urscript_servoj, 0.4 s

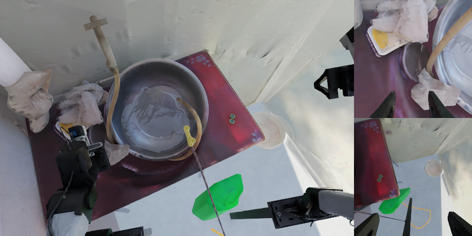R joints -12 77 98 -83 -6 -11, 279 -350 305, 49 1 -87, 1 -100 0, 92. L joints -2 53 27 -20 -7 -7, 277 322 104, 70 10 -70, 15 -99 0, 46. Camera 36 98 771, 42 -7 -91, -17 -98 0
servoj([-0.2136, 1.3409, 1.7141, -1.4482, -0.1122, -0.1976]) # right
rq_move(0) # right
servoj([-0.0280, 0.9246, 0.4743, -0.3406, -0.1236, -0.1275]) # left
rq_move(127) # left

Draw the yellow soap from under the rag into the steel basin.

servoj([0.3780, 1.0895, 0.3892, 0.0304, 0.0983, 0.0837]) # left
rq_move(129) # left
